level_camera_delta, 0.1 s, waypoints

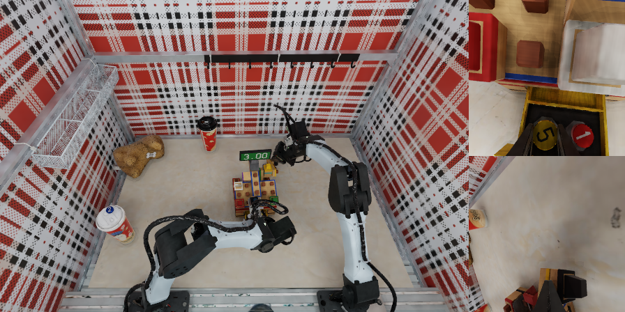R 169 825 673, -53 78 34, 76 61 -21, 0. L 65 842 383, -11 72 69, 99 0 17, 24. Camera 899, 0 77 64, 100 1 0

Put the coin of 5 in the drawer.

R500500500500500500500 L499502500499500500488
